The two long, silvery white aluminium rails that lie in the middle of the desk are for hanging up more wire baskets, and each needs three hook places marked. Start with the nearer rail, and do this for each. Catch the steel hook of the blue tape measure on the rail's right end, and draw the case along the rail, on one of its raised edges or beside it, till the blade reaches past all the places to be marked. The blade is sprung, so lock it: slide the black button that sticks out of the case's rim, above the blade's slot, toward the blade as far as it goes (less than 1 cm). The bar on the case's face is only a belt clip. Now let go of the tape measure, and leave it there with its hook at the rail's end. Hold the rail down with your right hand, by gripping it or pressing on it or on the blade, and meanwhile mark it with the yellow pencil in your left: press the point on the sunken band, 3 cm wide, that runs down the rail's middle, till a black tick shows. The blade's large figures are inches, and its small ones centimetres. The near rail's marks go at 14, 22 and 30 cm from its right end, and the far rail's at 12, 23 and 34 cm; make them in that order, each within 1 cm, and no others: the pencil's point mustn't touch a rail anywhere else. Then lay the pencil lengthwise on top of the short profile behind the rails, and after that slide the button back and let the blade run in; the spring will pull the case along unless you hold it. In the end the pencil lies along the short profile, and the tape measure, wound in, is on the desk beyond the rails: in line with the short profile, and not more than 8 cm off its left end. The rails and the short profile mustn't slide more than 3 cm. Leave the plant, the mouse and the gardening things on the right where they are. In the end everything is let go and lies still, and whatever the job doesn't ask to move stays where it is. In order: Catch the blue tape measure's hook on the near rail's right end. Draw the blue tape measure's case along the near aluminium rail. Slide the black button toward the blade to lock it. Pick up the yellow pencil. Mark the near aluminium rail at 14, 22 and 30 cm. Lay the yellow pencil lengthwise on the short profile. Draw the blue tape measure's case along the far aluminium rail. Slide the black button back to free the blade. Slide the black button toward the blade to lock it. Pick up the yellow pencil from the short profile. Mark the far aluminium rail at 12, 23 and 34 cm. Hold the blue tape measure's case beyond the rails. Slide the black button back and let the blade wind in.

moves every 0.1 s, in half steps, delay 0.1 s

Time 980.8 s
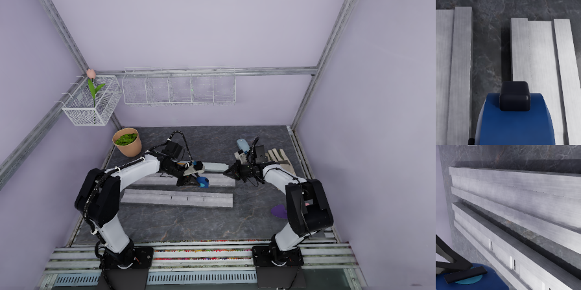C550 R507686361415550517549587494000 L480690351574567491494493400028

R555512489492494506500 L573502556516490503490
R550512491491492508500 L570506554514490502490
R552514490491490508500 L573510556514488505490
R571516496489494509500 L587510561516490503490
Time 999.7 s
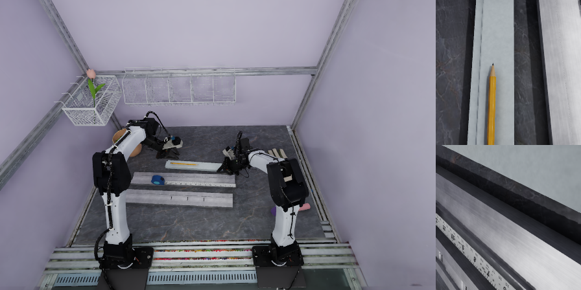C550 R503699371422563503563577508000 L452688387568573497493502400023

R553498491504490498500 L534552522495500493500
R542496492504488498500 L521546516497500495500
R545498494504490498500 L515546513
R544498499503492500500 L516554509497500495500
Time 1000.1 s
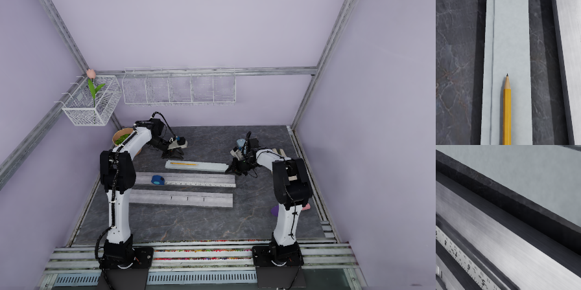C550 R510700371424565503565575510000 L454692389569573497493502400023

R535502496502492501500 L516556503494500495500
R524504494500492500500 L514554502493502496500
R517504493499492502500 L516546503494502495500
R514504493497494500500 L514542502494502495500
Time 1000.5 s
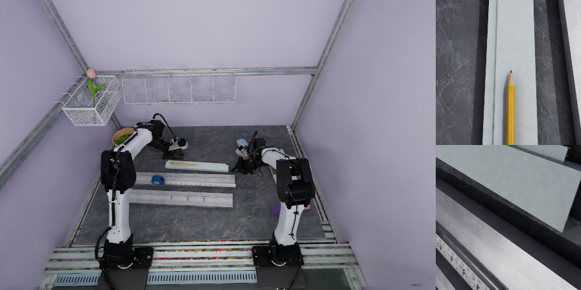C550 R517700372425566504566574514000 L455695389569573497494502400023

R515504495497494500500 L516538500494502495500
R515504498 L514538499493502496500
R515504498 L514540496493502496500
R514504496 L514540496493502496500
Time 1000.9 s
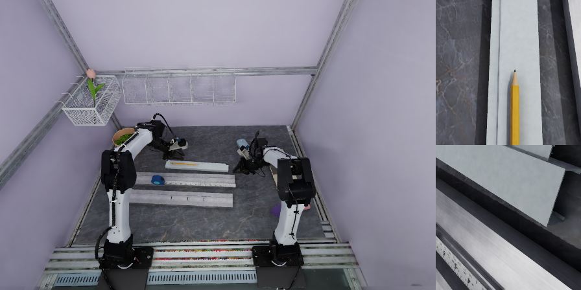C550 R519701373425566504566574515000 L455695390569573498494503400023

R508504494 L514540496491502495500
R502502494 L514538496491502495500
R500502494 L514536496491502495500
R500500494 L512532495493502496500
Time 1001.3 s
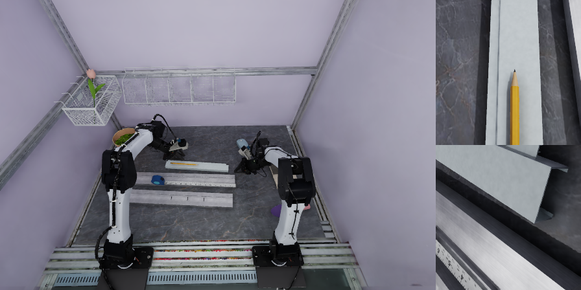C550 R521701373425566504566573515000 L455698390569572496493502400023

R500500494 L508518497
R498500496 L504504498
R498500496
R498500496
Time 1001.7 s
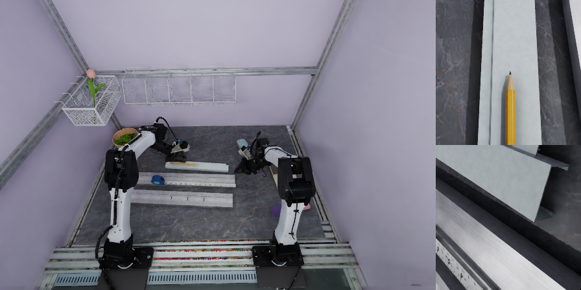C550 R521701372425567502566574515000 L457700390570571495493501400023

R498498496
hold
hold
hold
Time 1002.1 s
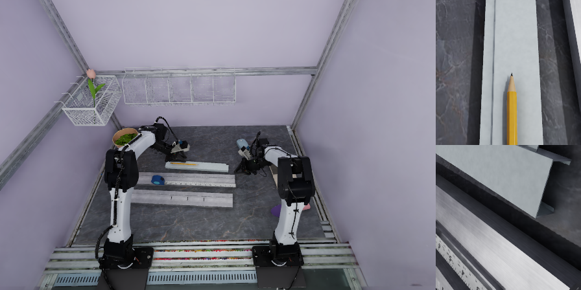C550 R521701372425566501565574515000 L457700390571571495492501400023

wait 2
L499512502
L500526503
L500544503
L502558504
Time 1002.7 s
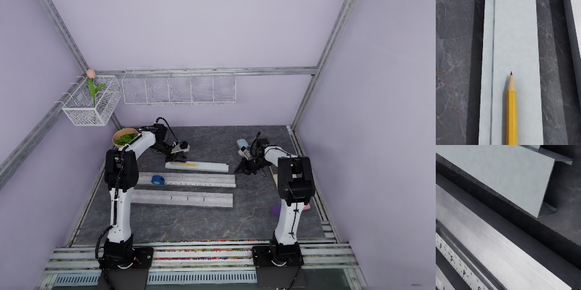C550 R521701372425566501565574515000 L457702390571571495493501400023

L500556506
L500546506
L502532507
L502526507
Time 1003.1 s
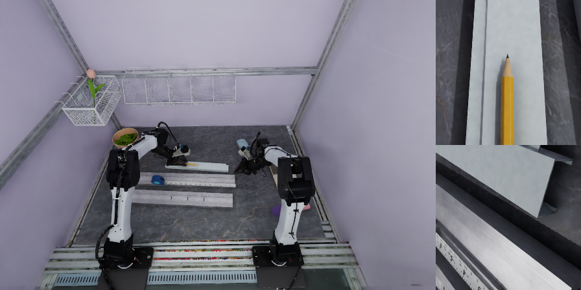C550 R521701372425566501565574515000 L457709389570571494493499400023

L500522506
L500520503
L500516503
L500516500
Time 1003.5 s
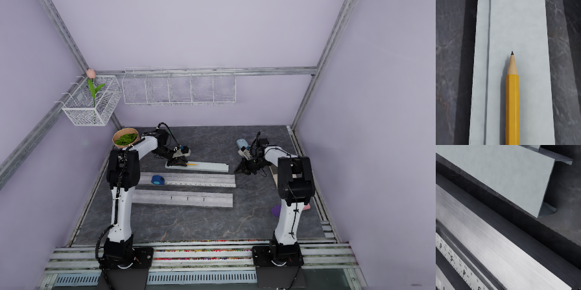C550 R521701372425566501565574515000 L457710390571570495493501400023

L498516499
L498516499
L498516499
L498516499
L497516497497500503476
L497516497499500504476
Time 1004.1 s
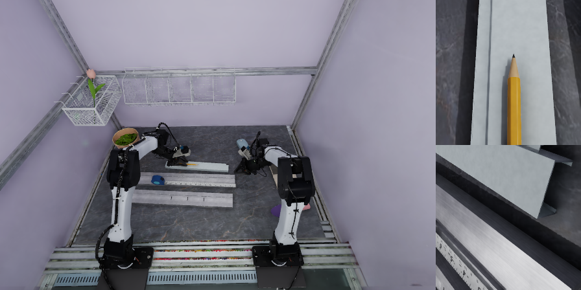C550 R521701372425566502565574515000 L458710391572569497493503400007

L494516495498500506492
L494516495496500505495
L495516493496500505495
L495514493496500505495
L496498499500500506495
L497480503505500504495
L499442513514500502495
L503404521523500501495
L503388524527500500495
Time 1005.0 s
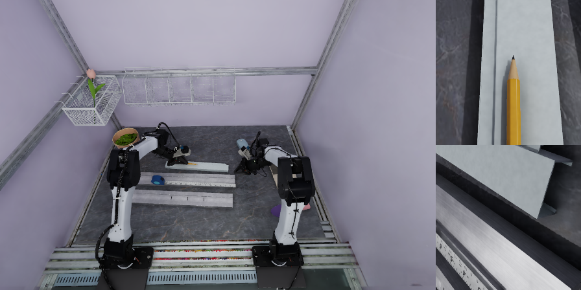C550 R521701372425566502565574515000 L458710391572569497493503400006

L503374527530500500495
L505378528531500495495
L509382529531500492495
L512390526528500490495
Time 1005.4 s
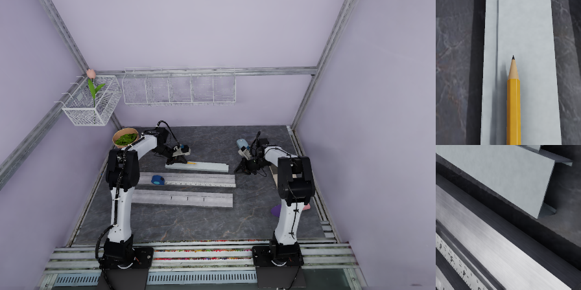C550 R521701372425566502565574515000 L456708391569573498493504400006

L511398523525500490495
L513400522525502490495
L513400522525502490495
L513404522523502489495
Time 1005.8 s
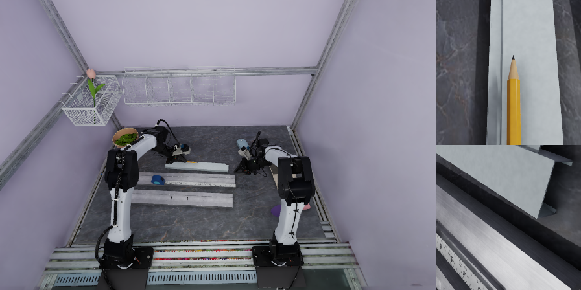C550 R521701372425566502565574515000 L456704392569573501493508401006

L512422516519502490495
L510452506509502492495
L507484498
L504504495
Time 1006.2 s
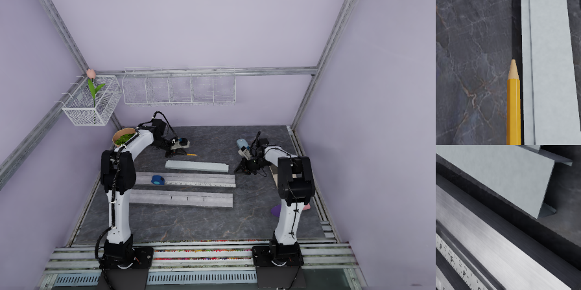C550 R521701372425566502565574515000 L458693395571570507493517402006

L501510496
L500510497
L498510499
L498510499
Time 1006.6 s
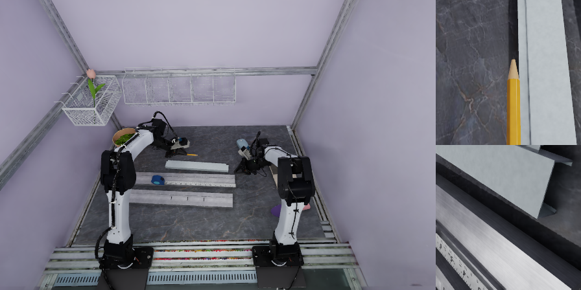C550 R521701372425566502565574515000 L458693394572569506492516402006

L500510500
L500510500
L500510500
L500510500
L500510500
R496508499 L505502491499500507495
R491516498 L513494482497500513495
R484532497 L527480463496500529495
R480548493 L537466450496498541495
R481546491 L526456459501496538495
R486540495498502499500 L522440460505494542495
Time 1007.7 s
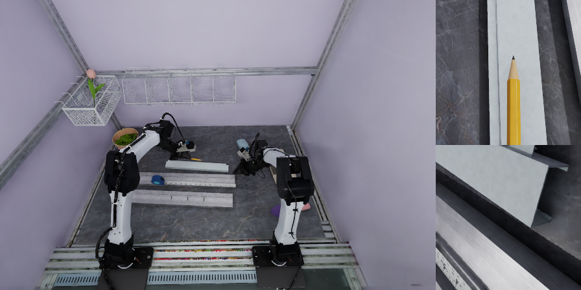C550 R519705372425566502565574514000 L465695388564577499487509401006

R492532501 L517436459506492548495
R494524500 L504448471507490541495
R496528499 L510462461504492546495
R497532497 L512472450502492552495
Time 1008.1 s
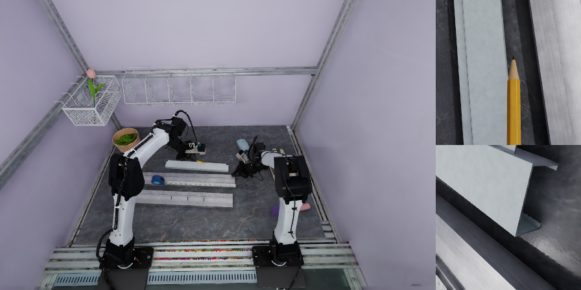C550 R518709372424565503565575514000 L473689380547588498484506402006

R497530495 L517480448502492555495
R498526493 L518494449501492554495
R499522492 L502514459499490550495
R499522492 L484536478497488543495
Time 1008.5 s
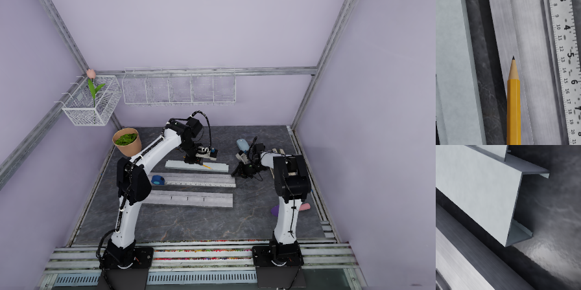C550 R518710372424565504565575514000 L481685372530595498480505402006

R501522490 L475542489499488534495
R501522490 L477536499502490525495
R501522490 L482528500503492521495
R501522490 L487528499503494518495
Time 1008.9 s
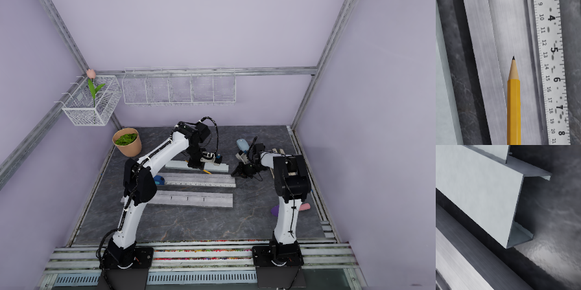C550 R517710373424564504564575514000 L480689369517598497483500401006

R502522489 L487528499502496515495
R502522489495498496500 L486532501501496514495
R502520489495500496500 L485532505502496513495
R504520490495500493500 L485532508504496511495
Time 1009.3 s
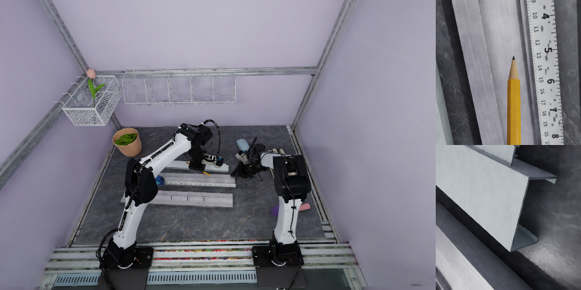C550 R517710373422563504563576515000 L480691367514599496483499401006

R505520491495500493500 L488528508503496508495
R506520490494500492500 L488522508503498508495
R506520490494500492500 L491514511505498507495
R506520490494500492500 L491510511505498507495
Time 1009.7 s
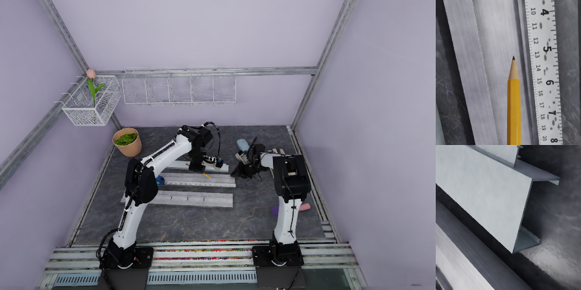C550 R517710373422562504562577516000 L480694367513599496484498401006

R506520490494500492500 L489510509505498507495
R506520490494500492500 L489510509505498507495
R506520490494500492500 L491510508505498507495
R506520490494500492500 L490508505503498505495
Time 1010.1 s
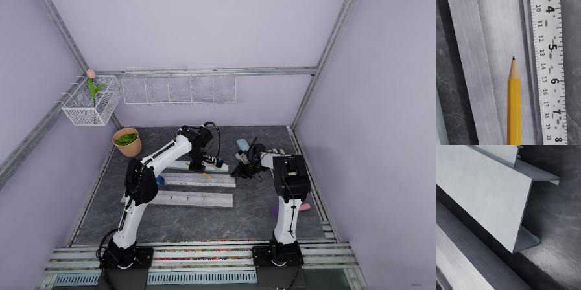C550 R517710373422562504562577516000 L480694367512599497484499401006

R506520490494500492500 L495504503
R506520490494500492500
R506520490494500492500
R506520490494500492500
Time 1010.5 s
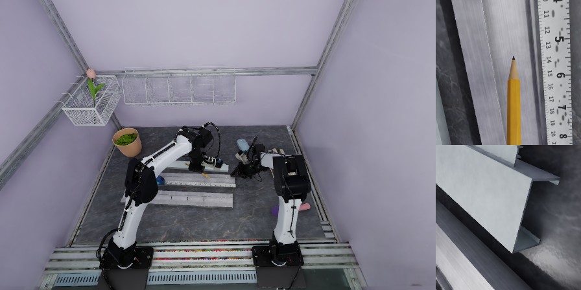C550 R517710373422562504562577516000 L479695368510600498485500401006

R506520490494500492500
R506520490494500492500
R506520490494500492500 L504508498
R506520490494500492500 L505516497
R506520490494500492500 L510530495
R506520490494500492500 L511540496
R506520490494500492500 L511542499
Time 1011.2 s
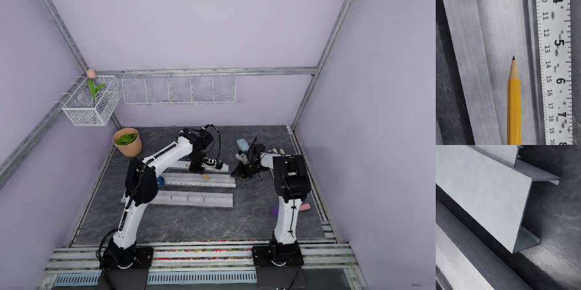C550 R517710373422562504562577516000 L479699367509600497485498401006

R506520490494500492500 L509542502
R506520490494500492500 L506536505
R506520490494500492500 L506534505
R506520490494500492500 L506532505
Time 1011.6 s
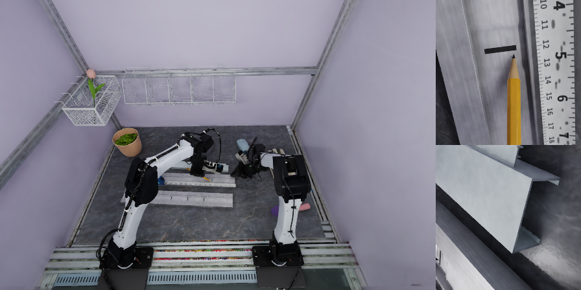C550 R517710373422562504562577516000 L479702367509600497485499401006

R506520490494500492500 L506530505
R506520490494500492500 L506528505
R506520490494500492500 L505528504
R506520490494500492500 L505528504
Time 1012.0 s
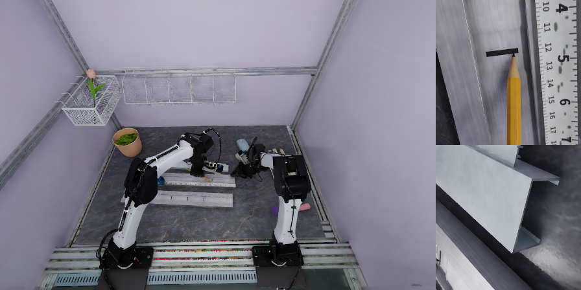C550 R517710373422562504562577516000 L479703367510599498485500401006

R506520490494500492500 L505528504
R506520490494500492500 L505510507503500497494
R506520490494500492500 L506494508507500495495
R506520490494500492500 L506450511515500489495
R506520490494500492500 L507406514523500483495
R506520490494500492500 L480394514522506484494
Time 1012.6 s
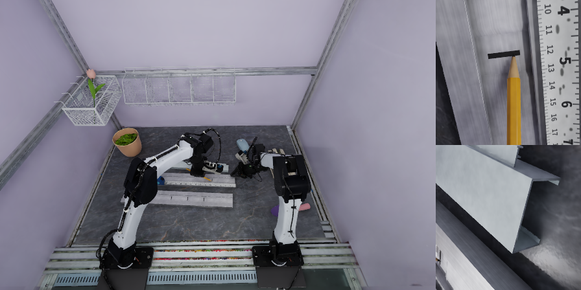C550 R517710373422562504562577516000 L480702367511599500485501401006

R506520490494500492500 L453388514518510489495
R506520490494500492500 L443410511511512494495
R506520490494500492500 L421446508500514500495
R506520490494500492500 L412472503493518505495
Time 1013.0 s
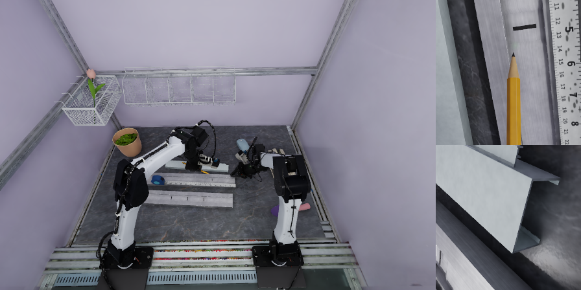C550 R517710373422562504562577516000 L475691369516599506482509402006

R506520490494500492500 L411476499492522506495
R506520490494500492500 L433476494493520505495
R506520490494500492500 L447484491493518502495
R506520490494500492500 L457492489494516500495
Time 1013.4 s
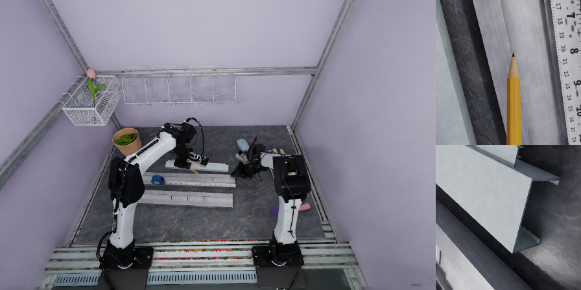C550 R517710373422562504562577516000 L462691372511599501476503403006

R506520490494500492500 L460498491496514499495
R506520490494500492500 L463500491496512499495
R506520490494500492500 L469494496498510499495
R506520490495500490500 L477490499500510497495
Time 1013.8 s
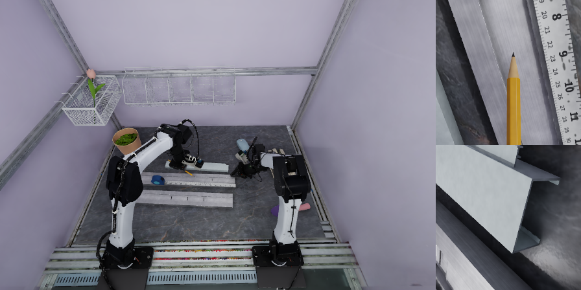C550 R517710373422562504562577516000 L457694371508600497471499404006

R506520490495500490500 L484488497501508496495
R506520490494500492500 L489492498501506496495
R506520490494500492500 L491496498503504497495
R506520490494500492500 L494496500504504495495
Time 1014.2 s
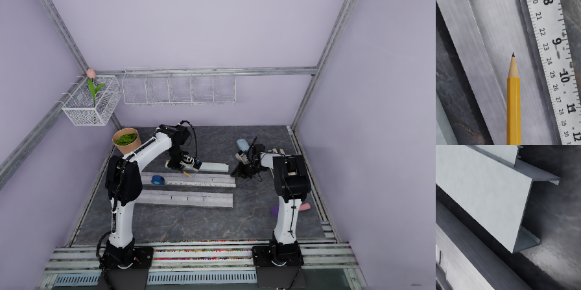C550 R517710373422562504562577516000 L455696370508600495469498405006

R506520490494500492500 L494496500504502495495
R506520490494500492500 L495490503504502495495
R506520490494500492500 L496482505505502494495
R506520490494500492500 L495480503505502494495
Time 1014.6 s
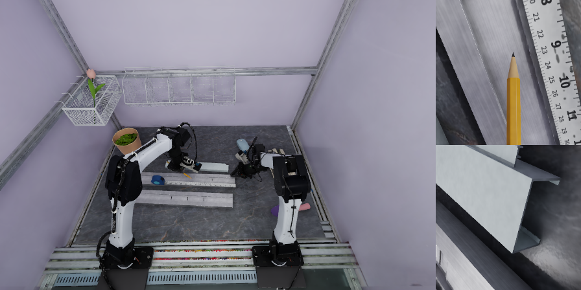C550 R517710373422562504562577516000 L455698370507600495468498405006

R506520490494500492500 L495480503504502495495
R506520490494500492500 L494480500504502495495
R506520490494500492500 L494478500504502495495
R506520490494500492500 L496478502504500495495
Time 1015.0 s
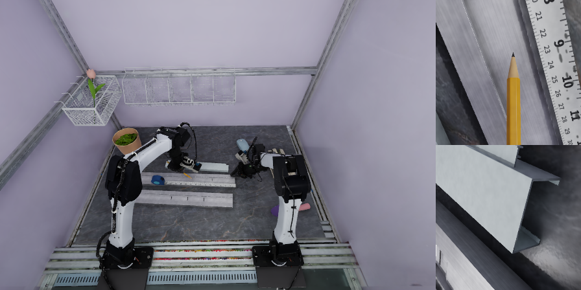C550 R517710373422562504562577516000 L455698370508600495468498405006

R506520490494500492500 L499480502
R506520490494500492500 L501486498
R506520490494500492500 L503494497
R506520490494500492500
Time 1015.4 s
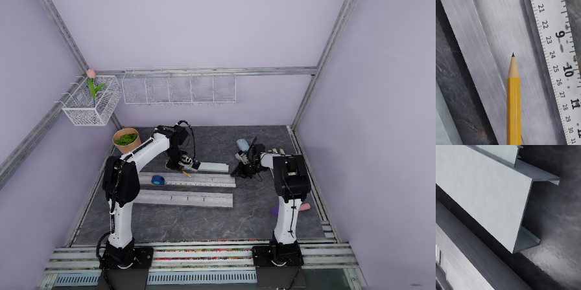C550 R517710373422562504562577516000 L454696371509600497468501405006

R506520490494500492500
R506520490495500490500
R506520490494500492500
R506520490494500492500 L498510496
R506520490494500492500 L495518493
R506520490494500492500 L494532492
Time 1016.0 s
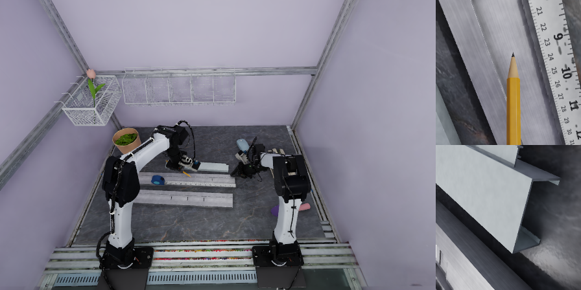C550 R517710373422562504562577516000 L454696370509599496468500405006

R506520490494500492500 L496540499
R506520490494500492500 L499540507
R506520490494500492500 L504540514507500498495
R506520490494500492500 L505534515507500498495
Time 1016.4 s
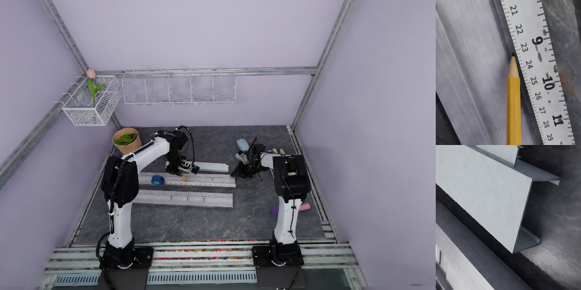C550 R517710373422562504562577516000 L453701367509599494468497405006

R506520490494500492500 L504538514
R506520490494500492500 L504536514
R506520490494500492500 L504536514
R506520490494500492500 L504536514
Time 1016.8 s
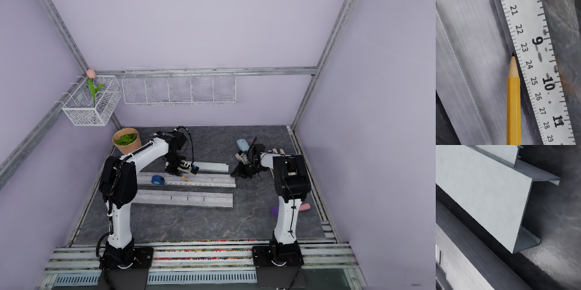C550 R517710373422562504562577516000 L452702367510599495468499405006

R506520490494500492500 L504536514
R506520490495500490500 L504530514
R506520490494500492500 L504524514504500501495
R506520490494500492500 L507484519515500498494
R506520490494500492500 L509442524528500493495
R506520490494500492500 L483414525528504493495
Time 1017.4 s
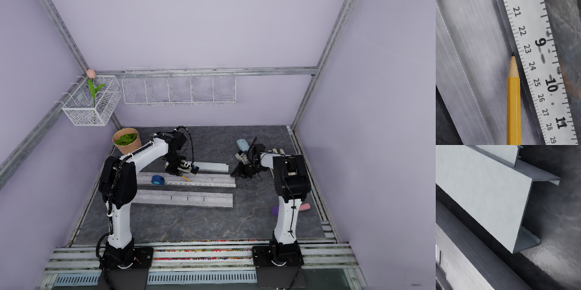C550 R517710373422562504562577516000 L453701368512599497468501405006

R506520490494500492500 L458396524527508494495
R506520490494500492500 L430430521510514501495
R506520490495500490500 L415468518496518507494
R506520490494500492500 L411496510486522509495
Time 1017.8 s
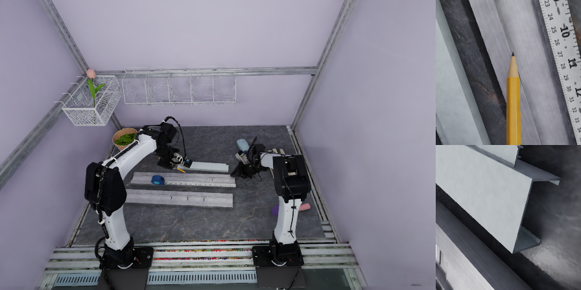C550 R517710373422562504562577516000 L446687372516598509466514407006

R506520490494500492500 L435512501484520510495
R506520490494500492500 L449532498482520508495
R506520490494500492500 L459544498482518508495
R506520490494500492500 L462544501485516508495
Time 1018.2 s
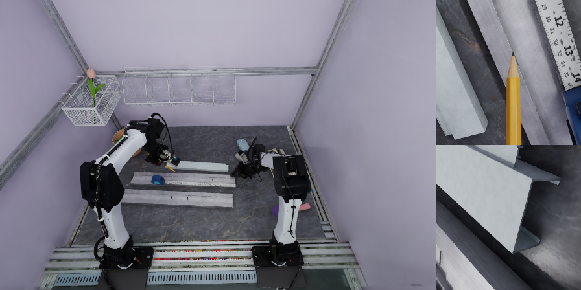C550 R517710373422562504562577516000 L434686372513599504459508409006

R506520490495500490500 L463542505488512508495
R506520490495500490500 L468536506491510508495
R506520490494500492500 L473534506492508506495
R506520490494500492500 L480530504492506506494
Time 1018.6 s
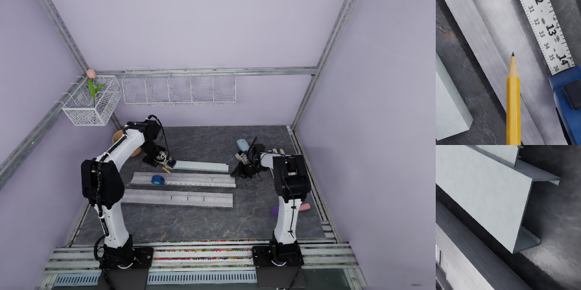C550 R517710373422562504562577516000 L429689373512599499454505412006

R506520490494500492500 L485534502492504506495
R506520490495500490500 L487540502492504506495
R506520490494500492500 L490544502492502506495
R506520490494500492500 L490550502492502506494
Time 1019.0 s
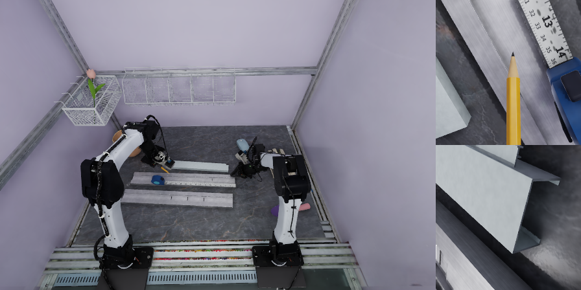C550 R517710373422562504562577516000 L428690372511599498452504412006

R506520490494500492500 L489548504492500506494
R506520490495500490500 L490540505495500506494
R506520490495500490500 L489534506495500506494
R506520490494500492500 L490532505495500506494
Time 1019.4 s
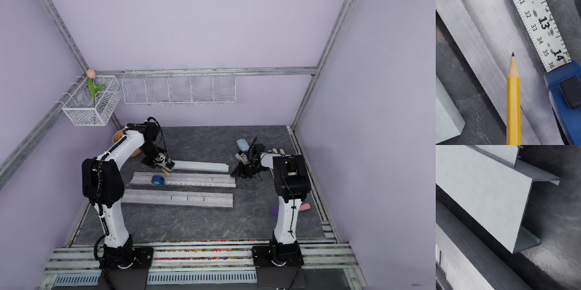C550 R517710373422562504562577516000 L428692372511599498452503412006

R506520490494500492500 L490530505495500506494
R506520490495500490500 L490530505495500506494
R506520490495500490500 L492526503495500506494
R506520490494500492500 L496516502
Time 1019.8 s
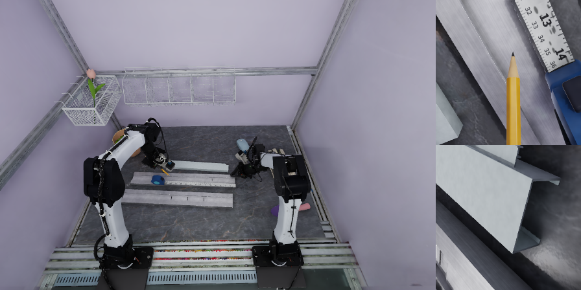C550 R517710373422562504562577516000 L427695373510599496452501412006

R506520490494500492500 L497506500
R506520490495500490500
R506520490494500492500
R506520490494500492500
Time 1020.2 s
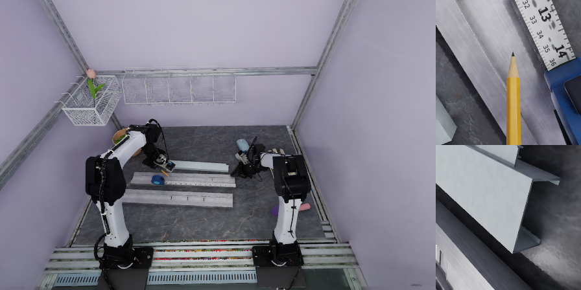C550 R517710373422562504562577516000 L427696373508600495452500412006

R506520490494500492500
R506520490494500492500
R506520490494500492500 L523490499502500501494
R506520490494500492500 L545482497502500504494
R506520490495500490500 L566476497505500507494
R506520490494500492500 L589470499508498509494
R506520490494500492500 L589470499508496509494
R506520490494500492500 L565476499505492510494
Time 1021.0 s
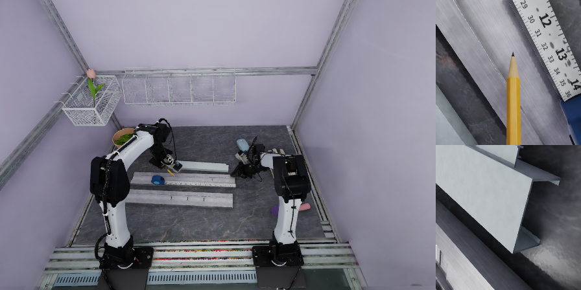C550 R517710373422562504562577516000 L439693372504600499449501414006

R506520490495500490500 L551490500503490508495
R506520490494500492500 L542498497502490510495
R506520490494500492500 L541502499503492508494
R506520490494500492500 L543500500503494505495
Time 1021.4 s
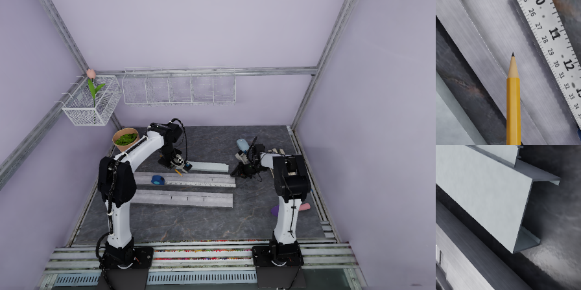C550 R517710373422562504562577516000 L446693372500600500450500413006

R506520490495500490500 L537496503505496504494
R506520490495500490500 L530494505505496504495
R506520490494500492500 L526494504505496504495
R506520490494500492500 L521494503
